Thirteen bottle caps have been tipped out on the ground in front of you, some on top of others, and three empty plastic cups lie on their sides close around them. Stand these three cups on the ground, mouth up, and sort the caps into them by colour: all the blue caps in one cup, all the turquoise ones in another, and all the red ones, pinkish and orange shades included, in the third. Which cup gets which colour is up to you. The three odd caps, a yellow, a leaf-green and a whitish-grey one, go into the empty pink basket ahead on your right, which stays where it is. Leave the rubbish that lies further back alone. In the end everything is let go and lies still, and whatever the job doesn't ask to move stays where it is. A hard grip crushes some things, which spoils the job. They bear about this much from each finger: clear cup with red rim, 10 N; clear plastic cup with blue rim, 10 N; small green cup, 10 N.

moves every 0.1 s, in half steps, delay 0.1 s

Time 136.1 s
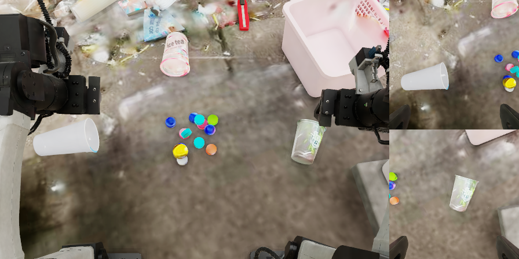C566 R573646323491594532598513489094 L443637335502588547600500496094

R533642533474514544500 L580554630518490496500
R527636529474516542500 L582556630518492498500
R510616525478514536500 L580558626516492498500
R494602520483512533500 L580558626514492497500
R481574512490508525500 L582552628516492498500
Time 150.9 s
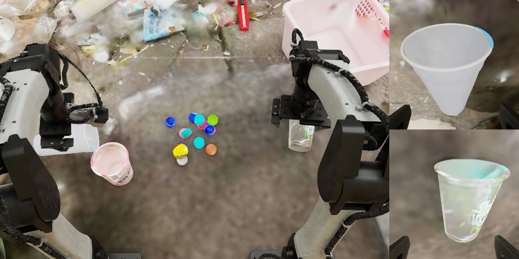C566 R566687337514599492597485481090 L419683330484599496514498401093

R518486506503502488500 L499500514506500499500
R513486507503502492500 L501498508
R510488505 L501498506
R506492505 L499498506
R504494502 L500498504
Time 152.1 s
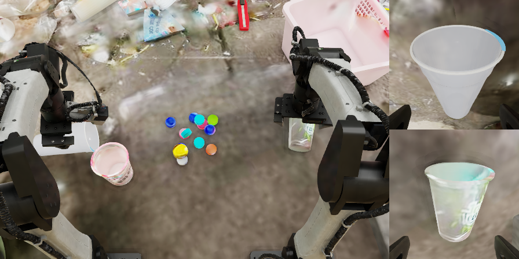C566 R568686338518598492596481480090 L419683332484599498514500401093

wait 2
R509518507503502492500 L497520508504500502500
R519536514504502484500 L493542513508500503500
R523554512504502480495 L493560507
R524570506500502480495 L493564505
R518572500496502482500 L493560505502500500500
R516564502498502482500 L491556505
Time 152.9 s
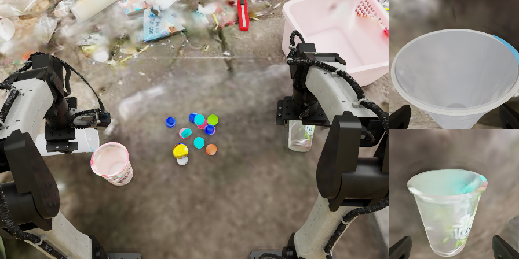C566 R573692338527596491593471478086 L418692332484599499514502401093

R510552499500500484500 L494546503
R507544495497500486500 L496536500498500500500
R502534496499500490500 L498522500
R498528496 L500514500
R496522496498498498495 L500510496498500500495
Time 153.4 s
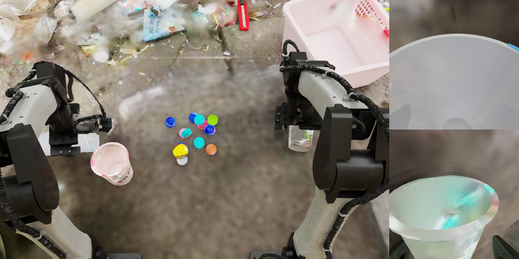C566 R574697338534594490591465478086 L417698332484599499514502401093

R497520494498498498495 L500508496498500500495
R496520496498498498495 L501508494496500500495
R496520496498498498495 L501508494496500500495
R496520496498498498495 L501508494496500500495
R496520496498498500495 L501508494496500500495
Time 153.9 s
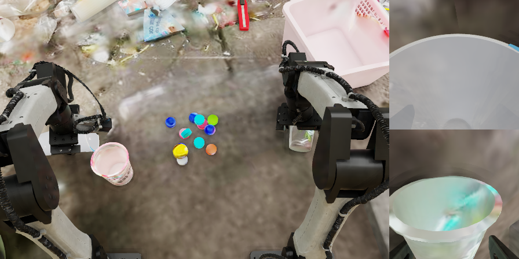C566 R574697338534593490591464478077 L417698332484599500514502401085

R496520496498498500495 L501508494496500500495
R497518494498498500495 L501508494496500500495
R497516494498498500495 L501508494496500500495
R497514494498498500495 L501508494496500500495
R496514496498498500495 L500508496496500500509
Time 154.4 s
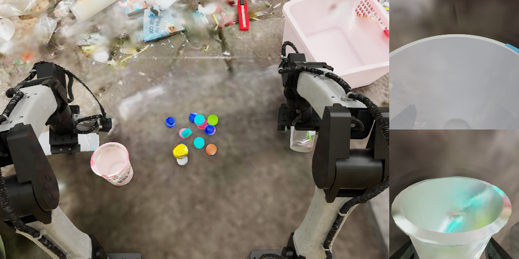C566 R574698338534593490591464478068 L417698332484599500514502401082

R496514496498498500495 L500506496
R496514496498498500495 L501506494
R496514496498498500509 L500506496
R496480498500500498500 L508474481490500495500
R496448502 L515440465485502493500
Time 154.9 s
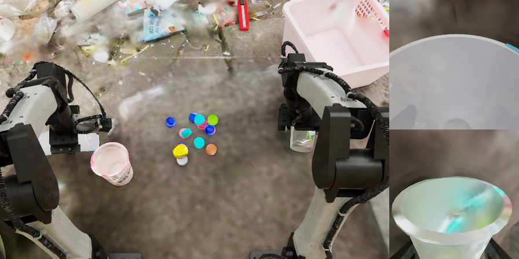C566 R574698338535593490591464478067 L417698332484599499514502401082

R494432522531506491500 L525388466490498475500
R494416546562510486500 L532340477502494462500
R489414551582512480500 L535302493517486445500
R486412559594512479500 L545284496526482434500
R484420567598514479500 L548286501535482429500
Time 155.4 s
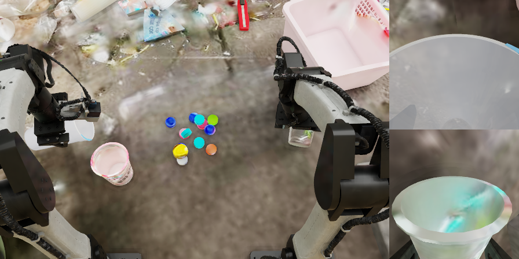C566 R572691340541591507588463469068 L418679333502600501520500402082

R481428571598514479500 L554296503539482429500
R479428574602516482500 L563314512546486434500
R477424576606516482500 L572328527552486437500
R475418576610518484500 L592360563545486432500
R475412574614518487500 L605376596539484425500
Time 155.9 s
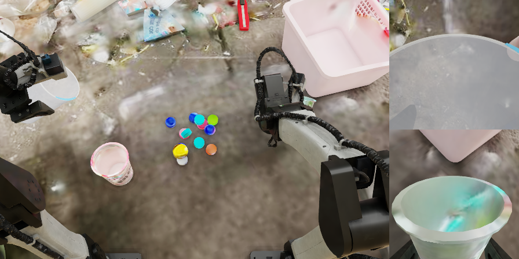C566 R565687347554569548581471449068 L422646342537587533536519409082

R473410568616518489500 L605434618536484421500
R474414562615518491500 L600498630532488419500
R477436550603516492500 L574558605538490421500
R483456535593514491500 L546576587547490426500
R488476525573512493500 L529578557550488434500
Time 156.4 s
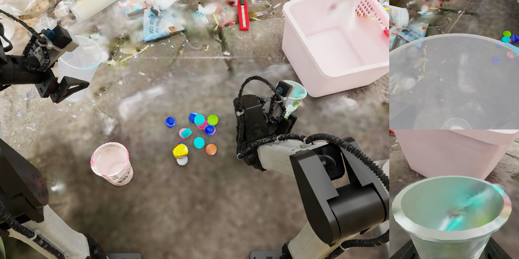C566 R559685354561536570577491437068 L437653357565562545551508414082

R486492521561508494500 L520550544558488441500
R489504515542504498500 L511532535552490457500
R493506509526502500500 L506538525541492466500
R497500508514500501500 L506536517528498479500
R497498508506498501500 L502526516517500488500
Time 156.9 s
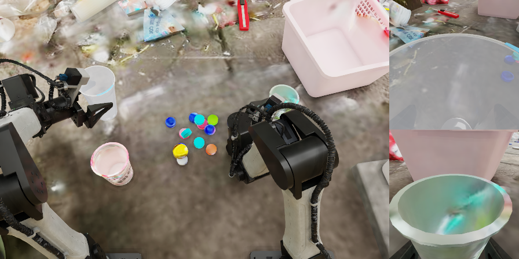C566 R558691356566516574574502433068 L442681358575533557562497421082

R497496508 L500490518516502496500
R497496508 L501482512512502497500
R497496508 L501482508508502497500
R497496508 L501482506508502497500
R497496508 L502480504506502497500
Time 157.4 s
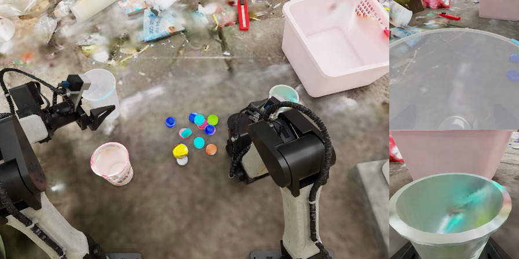C566 R558691356566515574574503433067 L441682359575530559562500421082

R497496508 L504480504506502497500
R497496506 L504480504506502497500
R497496506 L504480504506502497500
R497496506 L504480504506502497500
R497496506 L504480504506502497500
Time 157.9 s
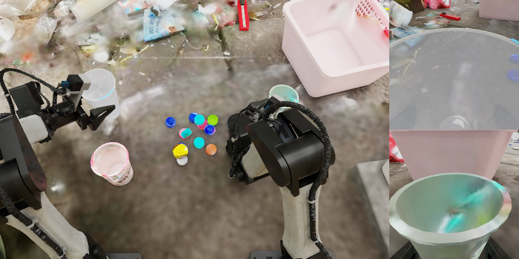C566 R558691356566515574575502433067 L441682359575530559562500421082

R497496506 L504480504506502497500
R497496506 L502480504506502497500
R497496506 L504480504506502497500
R497496506 L504482504506502497500
R497498506 L504480504506502499500
R498496504 L504480504506502499500
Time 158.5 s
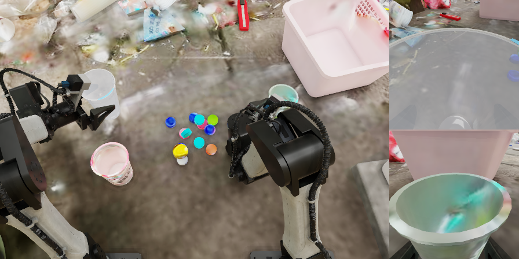C566 R557691356565515574575502434067 L441682359575530559562500421082

L504480504506502499500
L504480504506502497500
L504480504506502499500
L504480504506502499500
L502480504506502499500
L504480504506502499500
L504480504506502499500
L504480504506502499500
L504480504506502499500
R500498500502500500527 L504480504506502499514
R500498500502500500527 L504482504506502499513
R500498500502500500514 L504482502506502499507
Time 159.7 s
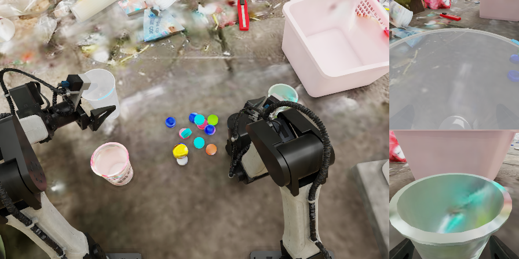C566 R557691356565515575575502434086 L441682359575530559562500422090

L502484502506502499500
L502484500
L504486500
R487502467494506497500 L489480469498506496500
R474506433486510495500 L474474435493508493500
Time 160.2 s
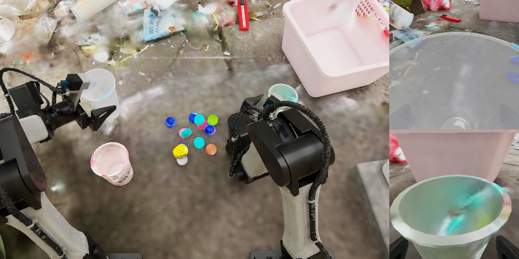C566 R557691356564515575576503435093 L441681359575528559561501421093

R445498402476504494500 L442454412484502496500
R429484383469498493500 L422424406482496502500
R421476404456484500500 L442408408470482517500
R425488423440472502500 L477418401453470526500
R420500450429464503495 L521436389437462530495
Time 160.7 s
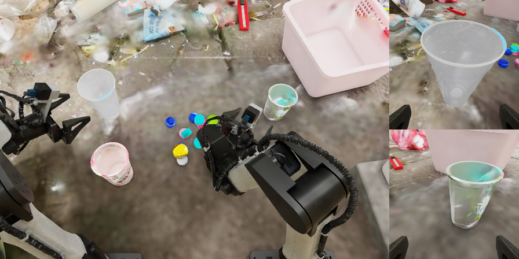C566 R539687344555526579582498444093 L426674347569537562569494427093

R407502469425456509495 L543458382427458529495
R398504474425454511495 L548478378419452525495
R404508471425452509495 L546486374415450524495
R407508467425452509495 L541488367415444526495
R405502465425450509495 L535482363417442528495
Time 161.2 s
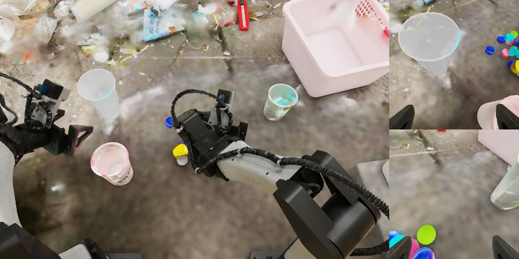C566 R518684345528559576595491471085 L435662330544569557585489448085

R403498465425448507495 L529468366423442533495
R403506461425446505495 L522452372430442538495
R407520459423446503495 L519452383440446539495
R412522457423446503495 L517456389446450537495
R421530466431448504495 L508480410457456532495
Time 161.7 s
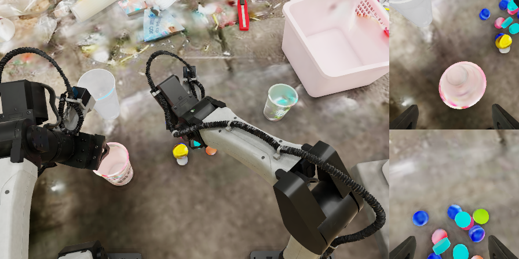C566 R491679346495586550600500509075 L447656311517594529597490476076

R430538475437452506495 L503498430467464529495
R463554482447462503495 L492518453478474522495
R485562493456470502495 L489526471486484517495
R505560488468482497495 L482522476489490513495
R509552491478492494495 L484514478493496511495
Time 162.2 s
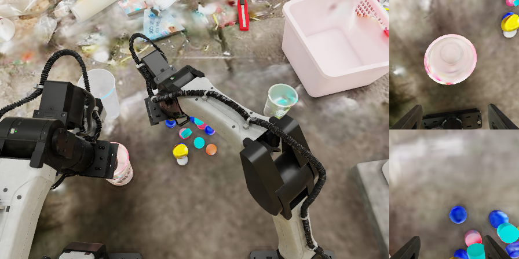C566 R480687348482595524595510529066 L450659303507598517599495488067

R509534487486496495495 L485502485497498510495
R509518489490498495495 L487500487497498510495
R509508489492500495495 L487498487497498510495
R509506491492500495495 L487498489497498510495
R509506491494500495500 L487498489499500510495
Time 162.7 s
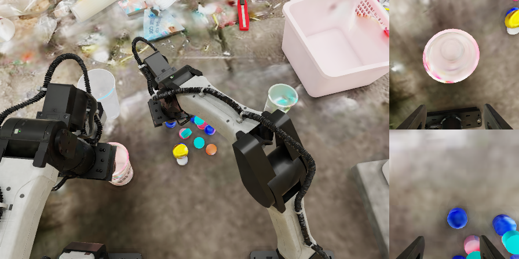C566 R480691347483596521595510530057 L450659303507598516599495489059

R509506491494500495500 L487498489499500510495
R511508489492500495500 L487498489499500510495
R509508489492500495500 L487498489497500510495
R509508489492500495500 L487498489497500510500
R509508489492500495500 L487498489497500510500
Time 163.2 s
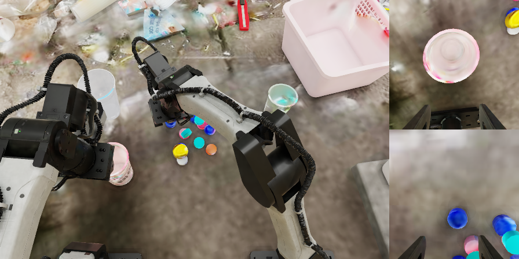C566 R480690347482596521595511530056 L450659303506598516599495489051

R509508489492500495500 L487498489499500510500
R509508489492500495500 L487498489499500510500
R509506491494500495500 L489498489499500508500
R509506493494500497500 L491498489497500508500
R507504495 L491498489497500506500
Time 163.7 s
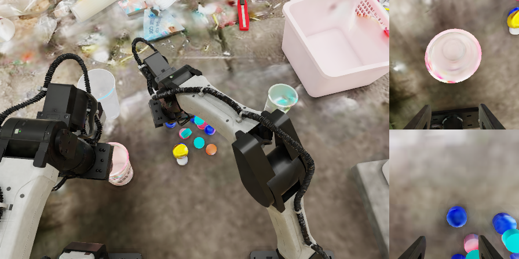C566 R481691347483597520595510530056 L450659303505598516599497489051

R506502497 L491498489497500506500
R506502497 L491498489497500506500
R506502499 L491498489497500506500
R506502499 L491498489497500506500
R506502499 L493498489
R506502499 L495498489
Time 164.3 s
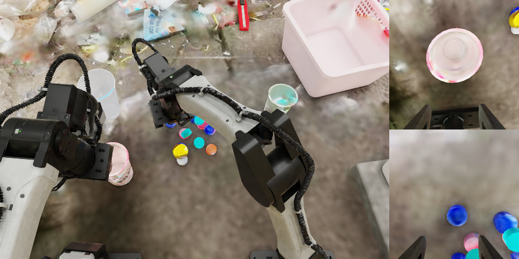C566 R481691346483597519595510530056 L449660303504599516599498489051

R506502499 L497496492
R506502499 L499496494
R506502499 L499496494
R504502500 L498496496
L500496496
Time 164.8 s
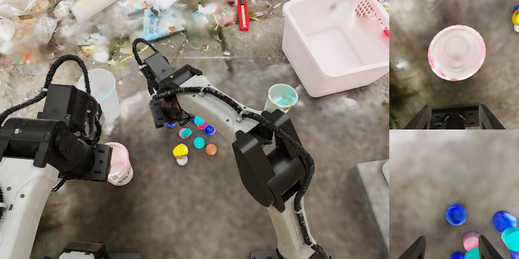C566 R481691346484597519595510530056 L449660302503599515599499489051

L500496496
L500496496
R497520508502500500500 L500496496
R494540518504500502500 L500496496
R494556520 L500496496
R496564518 L498496498
R499560510502500500500 L500496498
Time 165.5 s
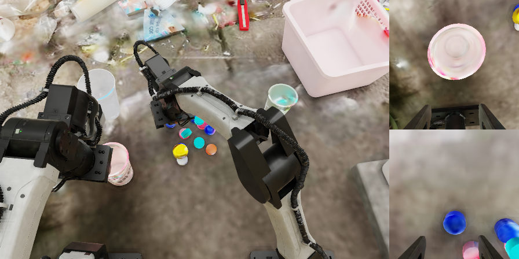C566 R481696348484597519595510530056 L449660302502599515599499489051

R497550506 L500496500
R496532504 L500496500
R498520502502500500500 L500496500
R500514500502500500465 L500496500
R500514500502500500465 L500496500
